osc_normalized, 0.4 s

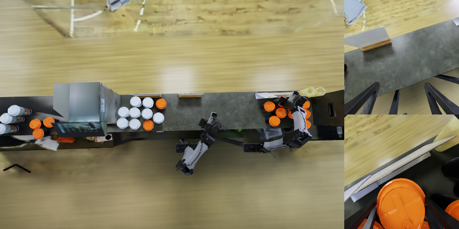R 413 -526 97, 43 -23 -87, -47 -88 0, 87. L 244 165 235, 57 -19 -80, -32 -95 0, 91. Camera 197 450 1398, 8 0 -100, 0 -100 0

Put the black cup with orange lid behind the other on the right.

[-0.002, -0.003, 0.003, -0.002, -0.003, -0.001, -0.86, 0.000, 0.000, 0.000, 0.000, 0.000, 0.000, -1.00]
